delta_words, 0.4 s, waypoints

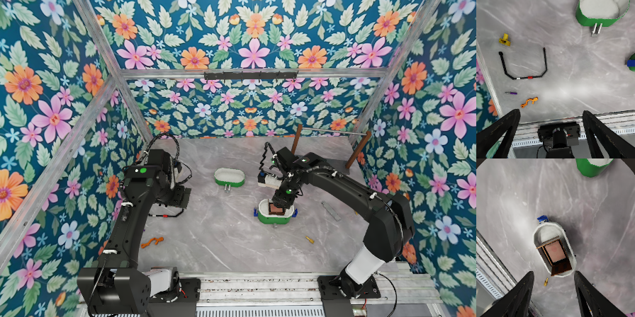R 154 737 392, -19 98 6, 44 3 90, 59. L -229 682 361, 4 97 25, 99 0 -16, 88. Camera 888, -1 78 63, 100 1 0

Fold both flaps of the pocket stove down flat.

R up 9 away 1 tipnear 3 cw 22 tipright 3 open 10 L right 0 close 1
